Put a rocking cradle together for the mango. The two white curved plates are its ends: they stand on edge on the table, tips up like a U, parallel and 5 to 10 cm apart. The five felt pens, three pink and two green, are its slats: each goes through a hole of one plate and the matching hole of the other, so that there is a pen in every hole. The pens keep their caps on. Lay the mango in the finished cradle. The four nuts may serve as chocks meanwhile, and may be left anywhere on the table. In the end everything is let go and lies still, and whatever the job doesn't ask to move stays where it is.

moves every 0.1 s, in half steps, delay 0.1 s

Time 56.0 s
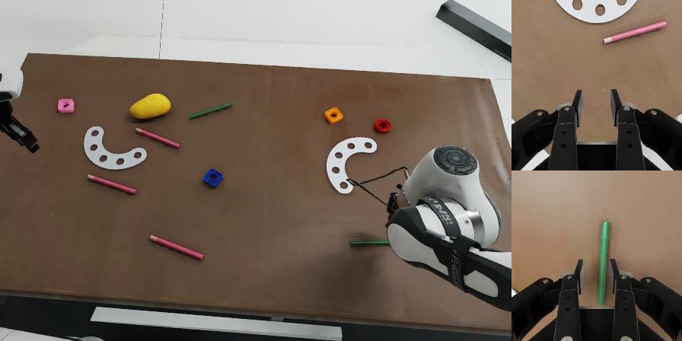C561 R589720330503600500506499400033e611592232 L372680367504600499584496445034e391593251

R468508483501506507500 L474476486503488509500
R468508486500506506500 L475476485503490509500
R469508488500506506500 L475476485500490508500
R471508489500506506500 L476476484500490508500
R475506491500504506500 L481482485500492508500
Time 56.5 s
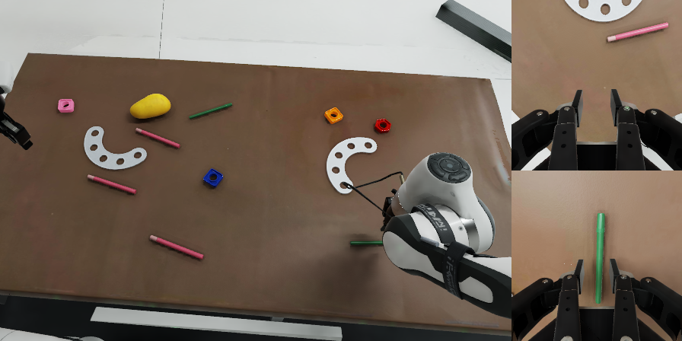C561 R586722329503600500505500400033e610592232 L370677367504600499585497448034e391593251

R479504492500504506500 L482488487503492509500
R480502494500504506500 L483492488503494509500
R482502495500504506500 L485492487503494509500
R482500495498504504500 L485492487503494509500
R482500495497504506500 L489494488501494507500
